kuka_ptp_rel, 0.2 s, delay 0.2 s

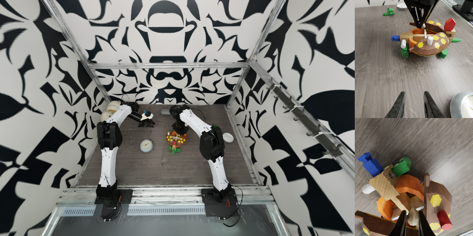R joints 31 125 115 -80 0 75, 362 -85 102, -1 0 -100, -69 -73 1, 16. L joints -6 141 127 -85 58 104, 429 118 120, -20 -83 -52, -97 22 1, 24. Camera -54 -57 801, 63 -1 -78, -1 -100 1

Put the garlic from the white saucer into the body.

R: PTP_REL {A1 0.08, A2 -0.04, A3 -0.26, A4 0.28, A5 0.00, A6 0.08}
R: GRIP(0.0)
L: GRIP(24.2)
